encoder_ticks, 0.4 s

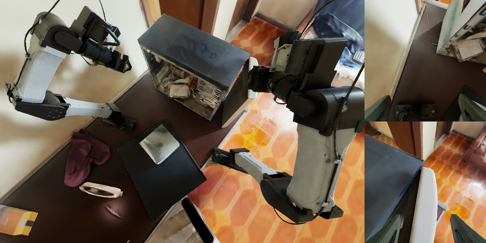R joints 26 65 100 -75 9 6, 241 -261 404, 75 19 -63, 26 -97 2, 68. L joints -28 65 91 -93 -12 -23, 189 289 312, 45 0 -89, -3 -100 -1, 92. Camera -116 -115 767, 30 12 -95, 33 -94 -2
2342,2783,3189,1191,2151,2121,68,1735,2782,3089,994,1914,1782,92

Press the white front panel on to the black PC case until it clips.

2358,2768,3184,1204,2165,2135,68,1735,2782,3089,994,1914,1782,92
